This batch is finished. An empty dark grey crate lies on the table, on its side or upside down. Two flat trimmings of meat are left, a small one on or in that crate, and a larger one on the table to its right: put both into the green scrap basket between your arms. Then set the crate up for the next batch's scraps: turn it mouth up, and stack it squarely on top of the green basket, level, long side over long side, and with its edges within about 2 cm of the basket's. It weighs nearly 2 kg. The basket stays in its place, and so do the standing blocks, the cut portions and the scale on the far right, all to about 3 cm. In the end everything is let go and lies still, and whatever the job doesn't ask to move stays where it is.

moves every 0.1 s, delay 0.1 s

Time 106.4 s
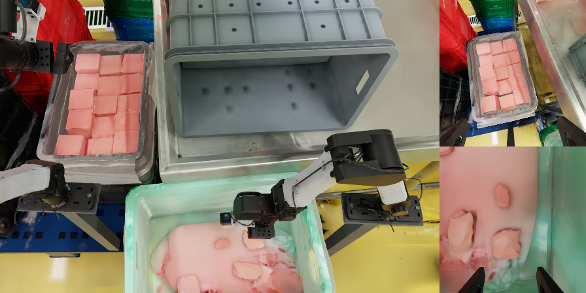C563 R527766320473596498495501600053 L408668396513576563598498483095

R521467513501505504500 L514496501510499498500
R531463515501506503500 L519498499510500497500
R522469511501504503500 L513498500509499497500
R521469511501504504500 L511496502509498497492
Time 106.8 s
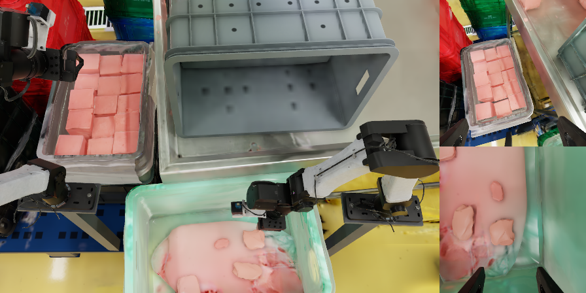C563 R532756324469595499499501600053 L414668394517571568598497478095

R525470512501504503500 L513496501510498497492
R533466515500504503500 L518497499511500497495
R524471512500503503500 L512498501509499497500
R525473511500502503500 L510496502509497497493
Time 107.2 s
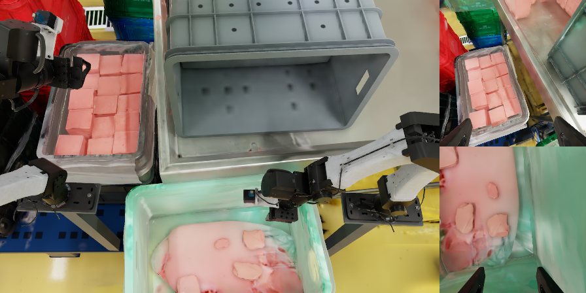C563 R538746328464593501503501600053 L420668391522565572596497474087

R530475511500502502500 L512495502510498496493
R536471513500502503500 L518496499511500496500
R527476509 L511496501509498496500
R528479509499501502500 L510494502510497496493
